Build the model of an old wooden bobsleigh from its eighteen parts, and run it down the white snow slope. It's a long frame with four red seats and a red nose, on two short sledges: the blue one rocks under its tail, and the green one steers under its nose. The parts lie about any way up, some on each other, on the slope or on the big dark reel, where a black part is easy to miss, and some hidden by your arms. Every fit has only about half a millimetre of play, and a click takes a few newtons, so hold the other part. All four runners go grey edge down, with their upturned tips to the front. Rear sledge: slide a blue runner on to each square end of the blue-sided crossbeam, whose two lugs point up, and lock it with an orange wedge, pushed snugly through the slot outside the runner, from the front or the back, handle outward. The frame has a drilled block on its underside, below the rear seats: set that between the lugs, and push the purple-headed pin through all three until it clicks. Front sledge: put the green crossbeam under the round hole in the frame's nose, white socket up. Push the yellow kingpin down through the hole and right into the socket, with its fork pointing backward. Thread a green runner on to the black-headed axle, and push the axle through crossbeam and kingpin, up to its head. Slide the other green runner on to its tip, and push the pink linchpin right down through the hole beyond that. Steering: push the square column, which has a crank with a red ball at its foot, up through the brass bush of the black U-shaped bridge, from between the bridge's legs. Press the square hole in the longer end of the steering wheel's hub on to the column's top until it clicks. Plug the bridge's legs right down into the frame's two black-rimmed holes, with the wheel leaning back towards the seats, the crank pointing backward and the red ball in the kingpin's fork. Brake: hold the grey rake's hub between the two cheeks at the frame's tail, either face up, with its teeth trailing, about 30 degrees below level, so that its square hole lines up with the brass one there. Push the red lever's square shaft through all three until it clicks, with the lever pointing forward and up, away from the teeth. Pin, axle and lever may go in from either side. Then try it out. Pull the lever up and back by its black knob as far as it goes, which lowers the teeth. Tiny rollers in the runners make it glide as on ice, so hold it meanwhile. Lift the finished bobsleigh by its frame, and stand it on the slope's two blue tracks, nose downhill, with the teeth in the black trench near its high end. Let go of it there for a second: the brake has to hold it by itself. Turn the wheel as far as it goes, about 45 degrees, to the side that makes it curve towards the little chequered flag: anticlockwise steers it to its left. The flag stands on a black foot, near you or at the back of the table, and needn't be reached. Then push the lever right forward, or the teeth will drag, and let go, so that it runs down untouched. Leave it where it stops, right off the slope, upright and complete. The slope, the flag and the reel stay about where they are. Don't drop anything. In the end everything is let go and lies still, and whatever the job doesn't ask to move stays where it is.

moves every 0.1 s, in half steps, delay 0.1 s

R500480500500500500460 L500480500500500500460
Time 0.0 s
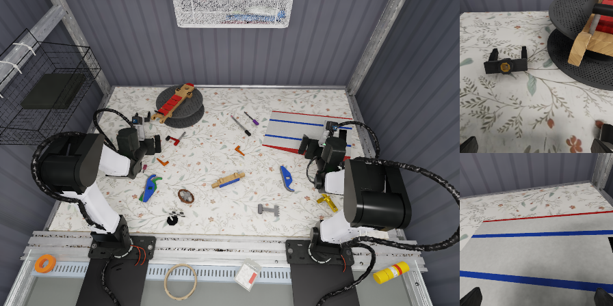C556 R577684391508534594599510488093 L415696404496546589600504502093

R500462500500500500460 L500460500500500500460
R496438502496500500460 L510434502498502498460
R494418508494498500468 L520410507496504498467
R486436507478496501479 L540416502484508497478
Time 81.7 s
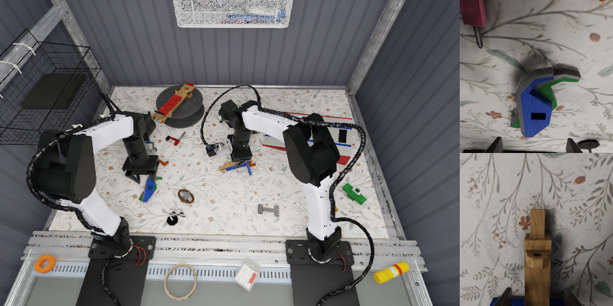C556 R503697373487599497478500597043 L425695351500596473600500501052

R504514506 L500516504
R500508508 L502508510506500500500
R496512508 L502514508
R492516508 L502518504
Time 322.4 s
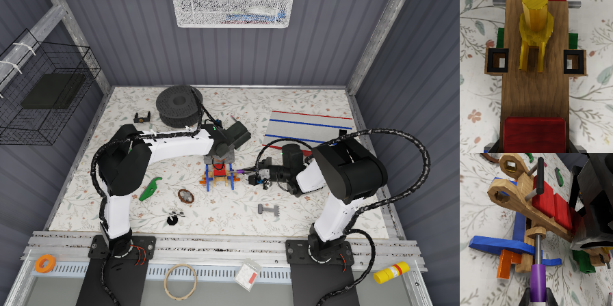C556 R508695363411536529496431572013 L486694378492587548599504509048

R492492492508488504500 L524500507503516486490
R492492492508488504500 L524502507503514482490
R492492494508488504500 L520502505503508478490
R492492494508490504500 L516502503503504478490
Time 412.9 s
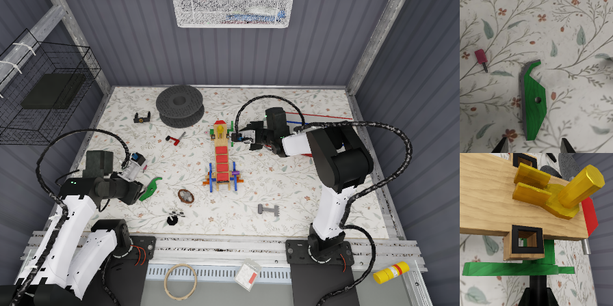C556 R504686400427546550503428570013 L423688344524586545587502451043

L494524504502488498500
L494518510506490500500
L497514512506492500500
L499516514506494500500
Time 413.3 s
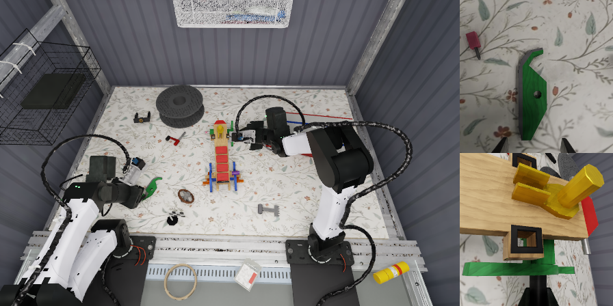C556 R504686400426545550503428570013 L423694342523587543590499456043

L499514514508496500500
L499514514506496500500
L499510512506496500500
L499504512506496500500
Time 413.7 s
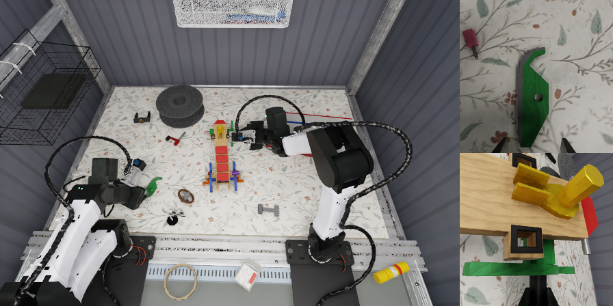C556 R504686400426545550503428570013 L423696343522587544590499457043

L498502510506498500500
L498502508
L498502506
L498504504
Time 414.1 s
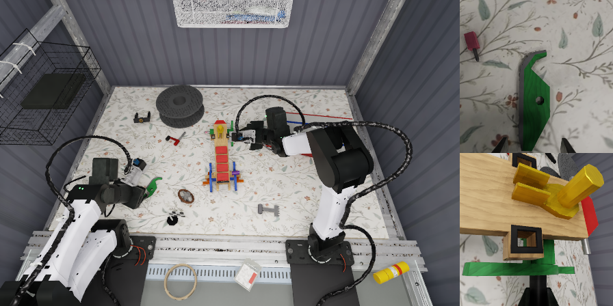C556 R504686400426545550503428570013 L423696343522586545590499457043

L498502504
L498498504
L500496504
hold
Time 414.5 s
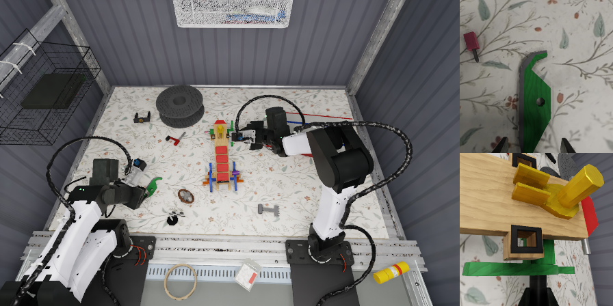C556 R504686400426545550503428570013 L423697343522586546590500457043

hold
hold
hold
L502510504498498500510
L506518510498498500510
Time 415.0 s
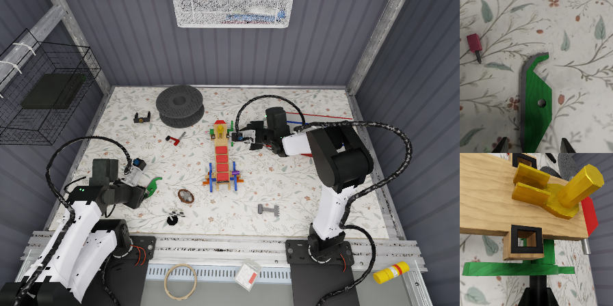C556 R504686400426546550503428570013 L423697344522586547591500458043

L506520510498498500505
L502514508
L501510512
L503512514
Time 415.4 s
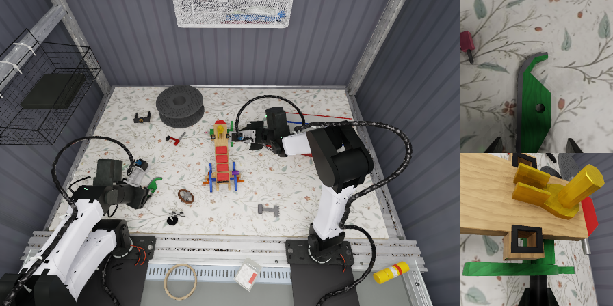C556 R504686400426546550503428570013 L424699344522586546591499458053

L502512510
L502512508
L502512510
L504512508
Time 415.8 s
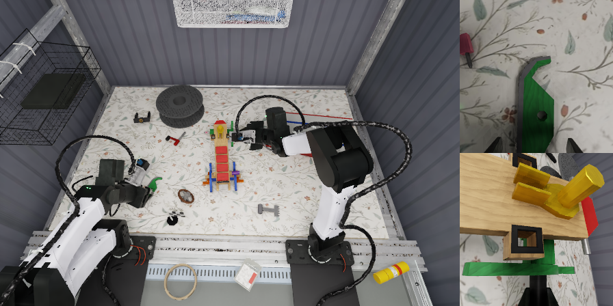C556 R504686400426546550503428570013 L424701346521586546591500459053

L504514508
L505512512
L502510510
L502506506
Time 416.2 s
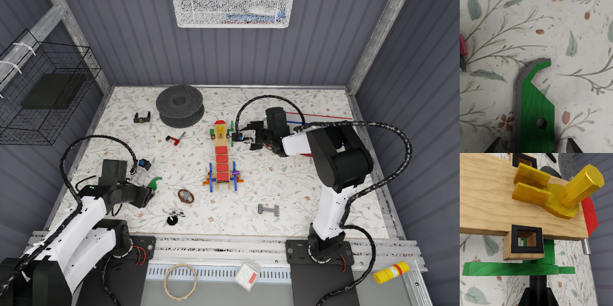C556 R504686400426546550503428570013 L424703347521586546591500459053

L500502506
hold
hold
L500504498
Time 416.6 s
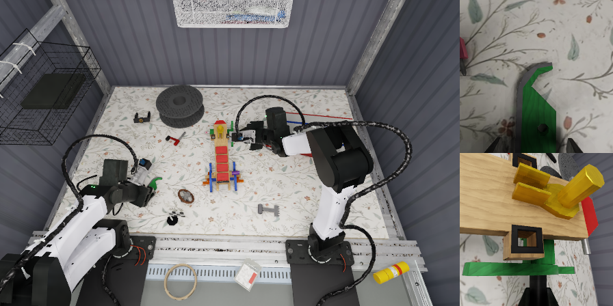C556 R504686400426546550503428570013 L425703348521586547591500459053

L500504498
hold
hold
hold
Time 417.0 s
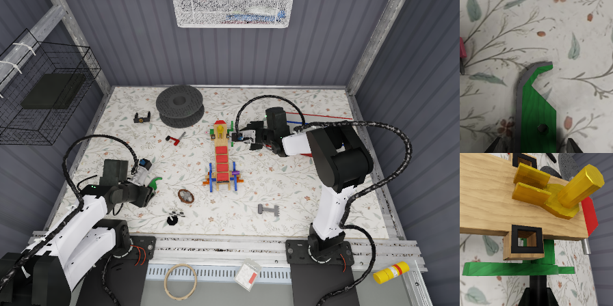C556 R504686400426546550503428570013 L425704348521586547591500459053

hold
L500500500500500500460
L500500500500500500460
L500500500500500500466
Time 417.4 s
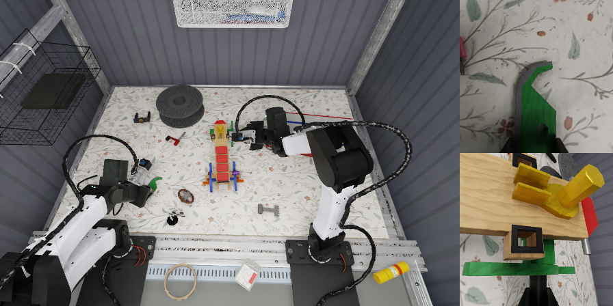C556 R504686400426546550503428570013 L425704348521586547591500459033

L500500500500502500468
L500500500500500500468
L500500500500500500468
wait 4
L500484500
L500466498
L509458512502494492490
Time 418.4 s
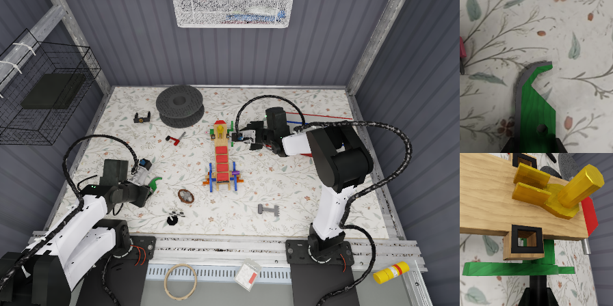C556 R504686400426546550503428570013 L425704348521586546591500459032

L515452523501488484490
L526454541501482474490
L534458548500478464490
L541454562502474456490
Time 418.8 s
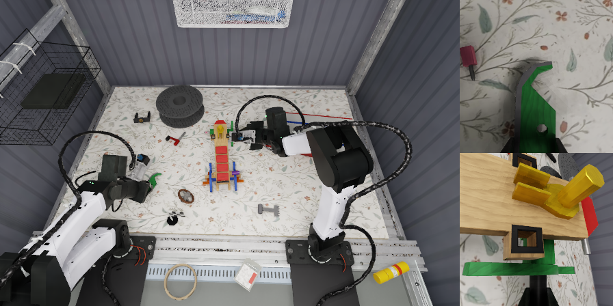C556 R504686400426546550503428570013 L426700350523585547593494465032

L545446572508472452490
L548440578510472450490
L550438580510472448490
L552438580508474448490
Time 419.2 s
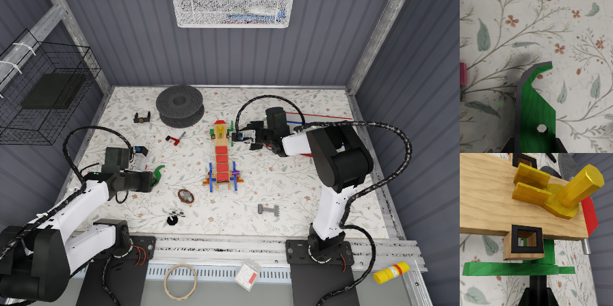C556 R504686400426546550503428570013 L430698357532582547595475480032

L552436582506474446490
L552436580506476446490
L552436578504478446490
L551436576501480444490
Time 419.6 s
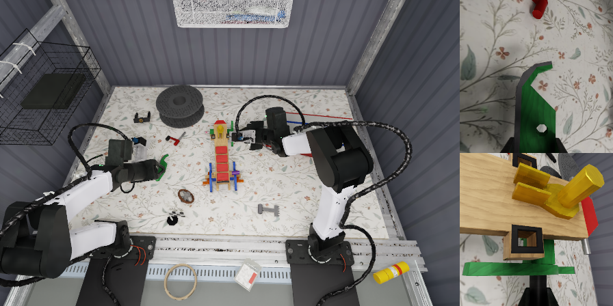C556 R504686400426546550503428570013 L435696365541576551590457493032

L551436576501482444490
L551438574499482444490
L551438572497484444490
L551440570497486444490
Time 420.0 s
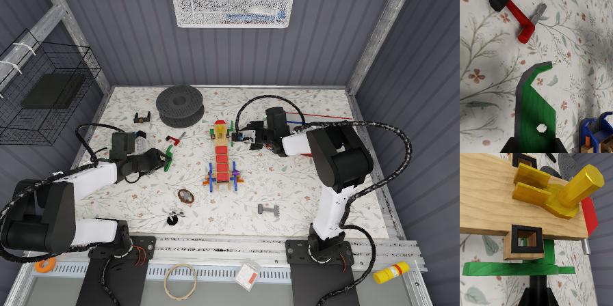C556 R504686400426546550503428570013 L441693374552567553575435508032

L551440568495488444490
L551442564493490444490
L551442562493492444490
L551444558491494444490
